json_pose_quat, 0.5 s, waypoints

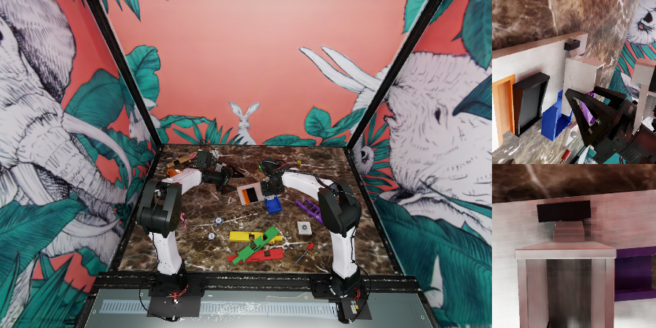R 393 -63 45, 31 6 -95, 20 -98 1, 30. L 397 89 119, 18 -85 -50, 29 -44 85, 78. Camera -129 56 874, 64 -1 -77, 1 -100 1
{"right": {"position": [0.393, -0.063, 0.045], "rotation": [0.012, -0.982, -0.100, -0.158], "gripper": 0.030}, "left": {"position": [0.397, 0.089, 0.119], "rotation": [0.502, 0.848, 0.171, 0.002], "gripper": 0.078}}

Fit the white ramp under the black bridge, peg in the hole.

{"right": {"position": [0.395, -0.062, 0.045], "rotation": [0.015, -0.984, -0.121, -0.132], "gripper": 0.016}, "left": {"position": [0.397, 0.090, 0.119], "gripper": 0.079}}
